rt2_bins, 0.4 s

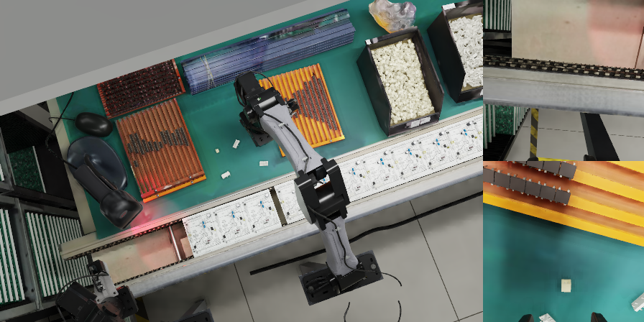R 438 -148 52, 0 5 -100, -97 -23 -1, 39. L 142 320 104, 17 2 -99, 10 -100 0, 30. Camera 149 -5 1337, 18 -6 -98, -33 -94 0

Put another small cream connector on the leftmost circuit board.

0 127 127 128 128 129 128 143 128 128 128 128 128 128 172
